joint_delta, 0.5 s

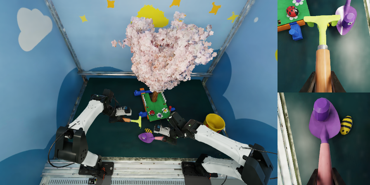R joints 46 68 43 -44 -17 -31, 153 -99 90, 6 44 -89, 97 -22 -5, 22. L joints -10 86 67 -64 35 78, 253 158 142, -1 -58 -81, -100 2 -1, 22. Camera -126 62 870, 64 0 -77, 1 -100 1

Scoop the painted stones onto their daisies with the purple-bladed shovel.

R452389500418453437478 L374501454737475196478
